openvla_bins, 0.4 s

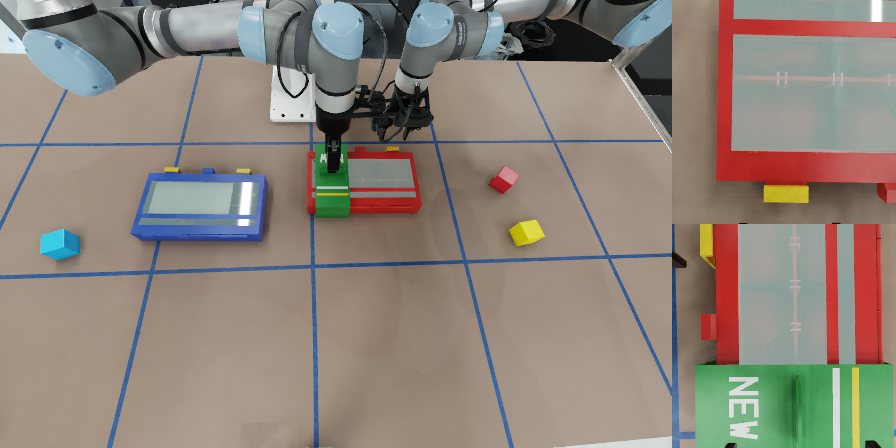R -12 -166 698, -6 41 91, 4 91 -41, 88. L 164 -251 807, -5 41 91, -100 1 -6, 62. Camera 704, 5 -42 -91

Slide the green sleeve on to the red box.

128 128 128 128 128 128 255 128 123 123 128 128 128 254
